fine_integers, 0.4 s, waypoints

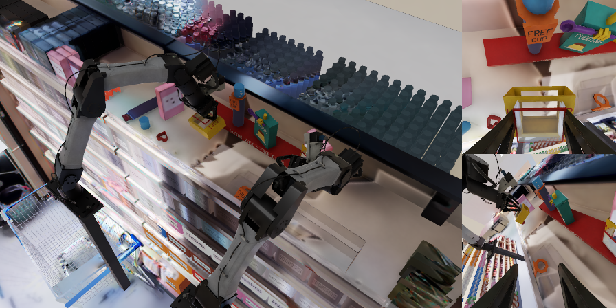R 456 -207 179, 19 91 -37, 73 -38 -57, 61. L 471 129 167, 37 -14 -92, -14 -99 10, 65. Camera -190 -532 1023, 50 42 -75, 64 -77 0
45636,-20671,17948,-18905,-7030,-7261,6130,47054,12895,16660,29574,-1739,5826,6488

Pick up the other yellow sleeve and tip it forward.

44364,-11723,17830,-19189,-5648,-5359,6160,44884,3068,19857,26535,110,9877,2343
